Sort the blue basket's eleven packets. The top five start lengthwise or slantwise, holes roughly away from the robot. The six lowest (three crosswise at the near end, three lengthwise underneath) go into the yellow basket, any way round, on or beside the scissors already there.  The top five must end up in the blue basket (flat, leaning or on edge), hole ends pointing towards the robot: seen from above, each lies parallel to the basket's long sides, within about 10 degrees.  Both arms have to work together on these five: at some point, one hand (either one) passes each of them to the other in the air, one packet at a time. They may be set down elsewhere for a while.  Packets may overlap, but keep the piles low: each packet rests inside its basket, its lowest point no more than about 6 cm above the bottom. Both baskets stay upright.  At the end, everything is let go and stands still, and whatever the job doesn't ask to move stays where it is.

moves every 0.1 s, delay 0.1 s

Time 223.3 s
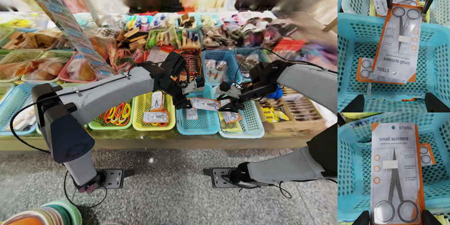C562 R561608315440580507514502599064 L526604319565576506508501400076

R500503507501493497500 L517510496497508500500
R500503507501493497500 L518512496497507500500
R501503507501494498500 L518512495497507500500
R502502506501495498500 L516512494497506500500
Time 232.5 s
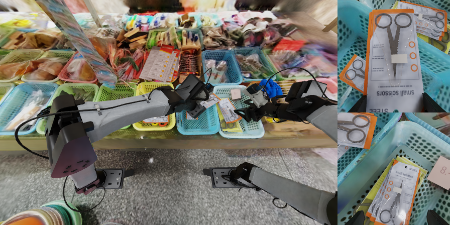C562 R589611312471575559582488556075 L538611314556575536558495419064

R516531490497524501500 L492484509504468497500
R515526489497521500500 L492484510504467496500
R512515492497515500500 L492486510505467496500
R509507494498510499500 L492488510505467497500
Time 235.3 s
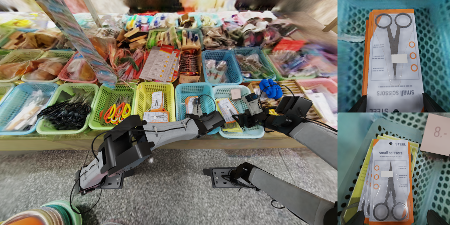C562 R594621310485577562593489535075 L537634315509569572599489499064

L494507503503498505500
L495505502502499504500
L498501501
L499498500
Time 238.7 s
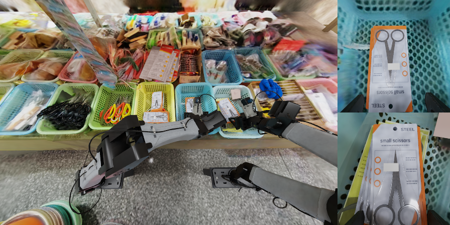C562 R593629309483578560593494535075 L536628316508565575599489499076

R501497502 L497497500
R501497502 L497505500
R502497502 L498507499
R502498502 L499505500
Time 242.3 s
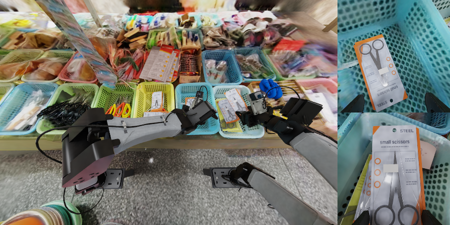C562 R594613311490567574592479532063 L537621315534568565592490462076

R491512494497499505500 L503481500502504497500
R491512494497499505500 L502481501502503497500
R492510495498500504500 L501481502502502497500
R495506497499500503500 L501484502502501497500
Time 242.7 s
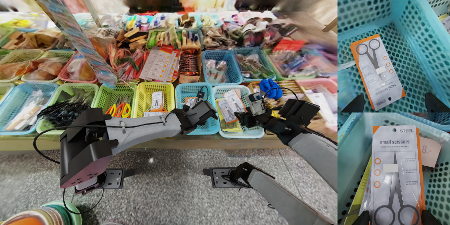C562 R592615310488568573593482532063 L537619314537567564591489459076

R497503499 L500491502
hold
L499503500
L499503500
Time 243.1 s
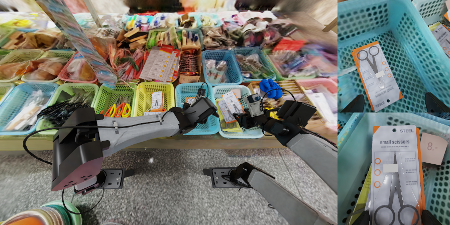C562 R591616310487568572593484532063 L537616315539566565590488458076

L500502500
hold
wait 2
R498496501499496500500 L498500501499503500500
R494491502498492500500 L496498502499507501500
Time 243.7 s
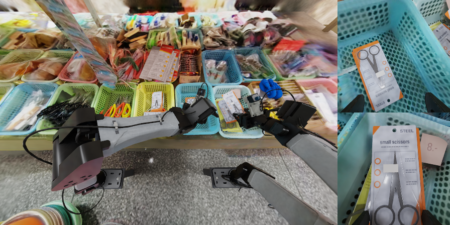C562 R591616309486568572593485533063 L537616315539566565590488458076

R490483504497487500500 L493495502500512502500
R490470511500482499500 L492490501500517502500
R488464514502478498500 L492485500501522502500
R485463514502474498500 L493485498501526503500
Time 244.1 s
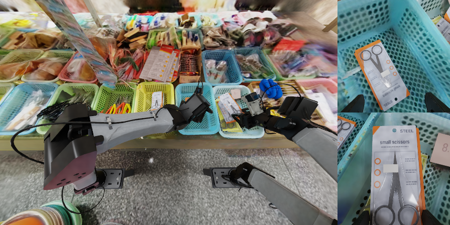C562 R587613308474573563588492546063 L533616317545568559585489448076

R481468514502472497500 L493486497501528504500
R479473515502471497500 L493488495501530504500
R477481514502471497500 L492489494501531504500
R477487513502472497500 L492490493501531504500
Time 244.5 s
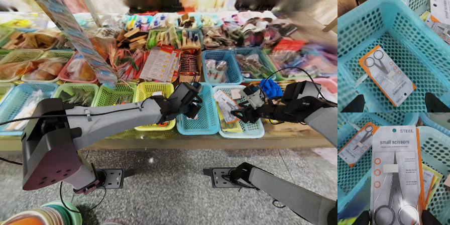C562 R579607310457576549572496569063 L529612319555569547570493429076

R477490513502472497500 L493489492502532503500
R477490513501472497500 L495486492503532502500
R478491513502472497500 L496480494504532500500
R478492513502473497500 L499474497505532498500
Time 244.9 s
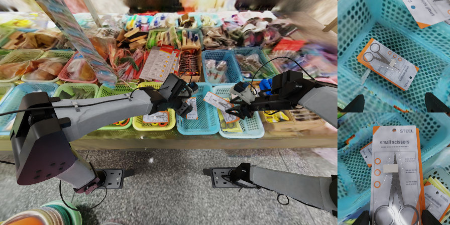C562 R571606312446578531550500587063 L522613318560575529549494413076

R479496512502473497500 L504471499506532497500
R480500512501473497500 L508474499506532496500
R485503511502476497500 L519483497505529496500
R490504509503480497500 L525497496503525497500
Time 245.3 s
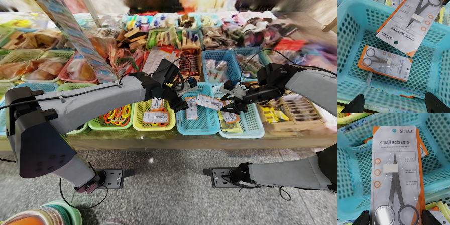C562 R563607315440579513525503597063 L522603319567573515523499403076

R494503507503484497500 L525508495500520499500
R497501506503488497500 L521510494499515499500
R499501506502491497500 L519506495500511498500
R500500505501493497500 L518504495499509498500
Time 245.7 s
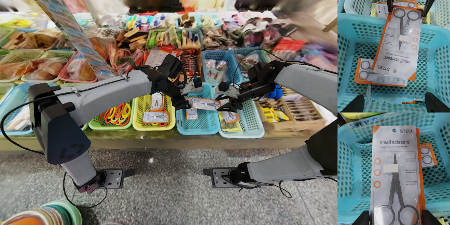C562 R560609315440580506513502599063 L526605319569572506509500400076

R500500505501493497500 L518505496498508499500
R500501505501494497500 L518507495498508500500
R500501505501494497500 L519509494498508500500
R501500504500495498500 L517508493498508499500
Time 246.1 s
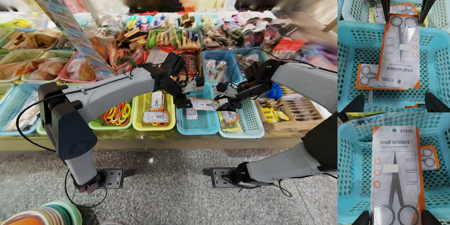C562 R559609316441581503508501600063 L528604320569572504505500400076

R502499504500496498500 L515507492498506499500
R503499504501497498500 L512507492497505499500
R503499504501498498500 L511507492497504500500
R503498504 L512507492497504500500
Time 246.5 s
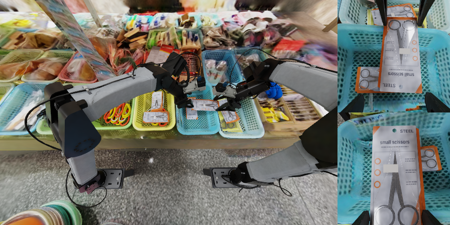C562 R559610316441581502505502600063 L529604320569572502503500400076

R502499503 L511507493497504500500
R501500502 L509507493498503500500
L505504496
L502500499
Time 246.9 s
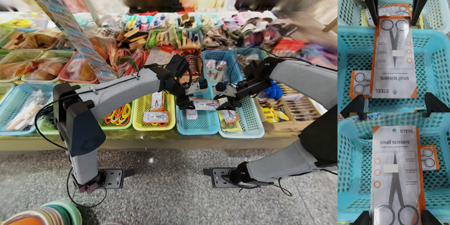C562 R560609317442582502504501600063 L532606318569572498500498400076

hold
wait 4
L503504501
L506507501501501499500
L507509501
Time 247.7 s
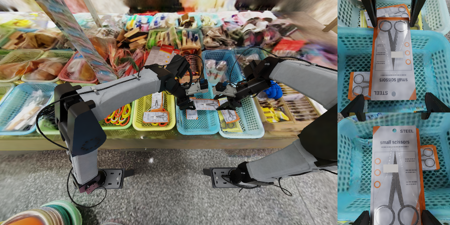C562 R560609317442582502504501600063 L532607318570572499499499400076

L507509499
L505507498
L505506499501500499500
L505506499
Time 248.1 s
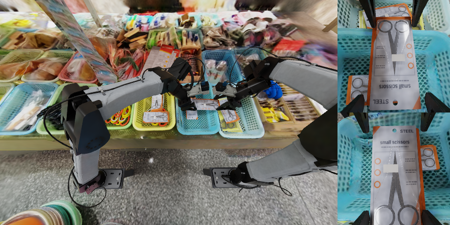C562 R560609317442582502504501600063 L535609318571571499498500400076

L504509498
L501512497
L499512497
L498509498
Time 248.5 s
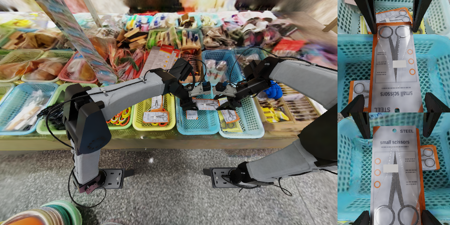C562 R560609317442582502504501600063 L536609318571570499497501400076

L498507498
L497507498
L497507498
L497507498
L497506498
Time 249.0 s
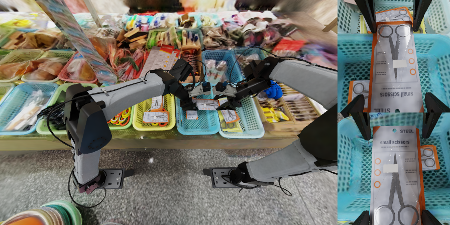C562 R560609317442582502504501600063 L536610318571570499498501400076

L498504499
L499502500
hold
hold
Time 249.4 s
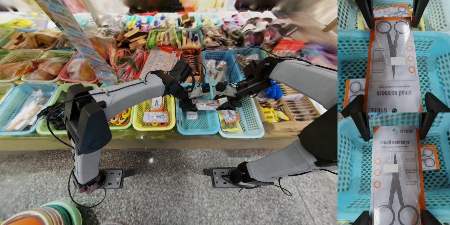C562 R560609317442582502504501600063 L536611318571571498498500400076

hold
L500500500501500500494
L500499500501500500494
L499499500501500500488
L500498500501500499488
